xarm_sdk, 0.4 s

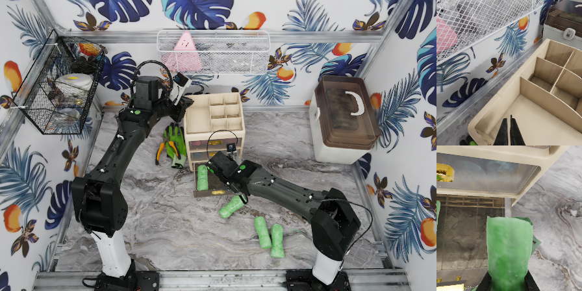R 334 -55 127, 55 -12 -82, 8 -98 19, 27. L 530 113 295, 63 -64 -44, -73 -68 -4, 5. Camera -86 26 944, 56 -1 -83, -1 -100 1
right.set_servo_cartesian([334.4, -54.5, 126.7, 166.8, -32.2, 11.6])
right.set_gripper_position(243)
left.set_servo_cartesian([530.0, 113.1, 295.1, -174.9, -63.8, -51.4])
left.set_gripper_position(45)

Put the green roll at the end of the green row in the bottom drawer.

right.set_servo_cartesian([359.2, -37.9, 129.1, 163.8, -34.7, 13.9])
right.set_gripper_position(191)
left.set_servo_cartesian([525.6, 115.9, 269.9, -181.4, -59.7, -45.0])
left.set_gripper_position(49)
